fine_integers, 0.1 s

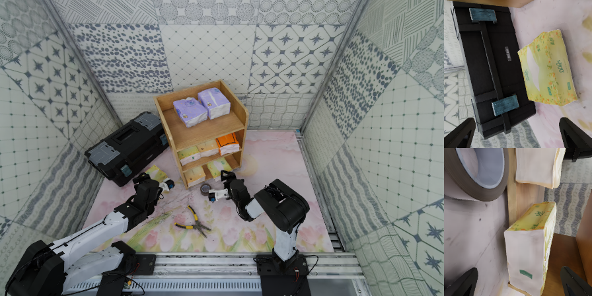R 361 -79 48, 83 40 -39, 35 17 92, 87. L 299 276 125, 82 35 -46, -43 -17 -89, 90. Camera -107 -65 881, 63 0 -78, 0 -100 0
36111,-7865,4834,11833,18792,12441,8736,29888,27629,12480,-17673,11861,-7049,9014

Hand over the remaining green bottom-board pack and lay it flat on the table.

36938,-7523,5030,11810,18800,12474,8825,29326,27100,12547,-17305,12247,-7359,9062
